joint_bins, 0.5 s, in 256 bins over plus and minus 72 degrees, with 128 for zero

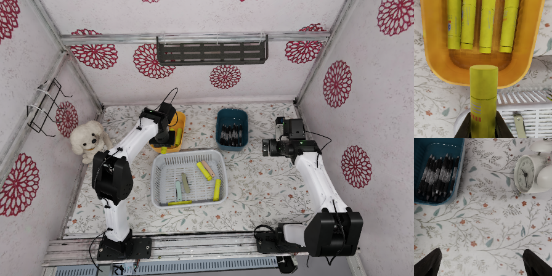R joints 0 75 64 -44 -1 -1, 339 -306 194, 56 0 -83, 1 -100 1, 91. L joints -22 116 104 -67 -7 -18, 405 166 129, 20 6 -98, -5 -100 -7, 23. Camera -113 1 951, 55 -3 -83, -4 -100 1

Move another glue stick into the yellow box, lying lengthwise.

128 128 128 128 128 128 255 137 166 177 129 133 138 34
